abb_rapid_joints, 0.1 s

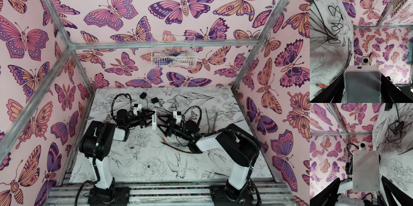R joints 39 107 39 68 -20 90, 331 43 169, 51 86 -1, -1 -1 -100, 92. L joints -12 110 43 62 58 -84, 383 80 156, 35 -94 -3, 0 -4 100, 67. Camera -116 68 886, 63 0 -77, -2 -100 -1
T_ROB_R: MoveAbsJ [39.3,106.8,39.0,68.0,-19.8,89.9], vmax, fine, tool0;
T_ROB_R: g_MoveTo 92.0;
T_ROB_L: MoveAbsJ [-12.2,110.1,42.5,62.5,57.7,-84.2], vmax, fine, tool0;
T_ROB_L: g_MoveTo 66.8;

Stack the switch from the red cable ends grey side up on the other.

T_ROB_R: MoveAbsJ [34.4,104.2,33.1,70.5,-26.2,89.8], vmax, fine, tool0;
T_ROB_R: g_MoveTo 92.6;
T_ROB_L: MoveAbsJ [-8.9,100.8,40.0,38.4,55.8,-54.2], vmax, fine, tool0;
T_ROB_L: g_MoveTo 25.8;
